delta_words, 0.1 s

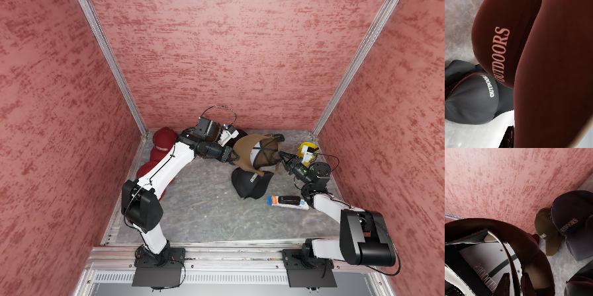R 279 649 496, -59 1 81, 26 95 18, 8. L 66 605 443, 84 54 4, 40 -57 -71, 6. Camera 890, 1 77 63, 100 -1 0

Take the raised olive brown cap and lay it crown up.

R left 1 up 3 tipaway 1 open 27 L left 1 up 9 tipaway 2 tipright 1 close 6
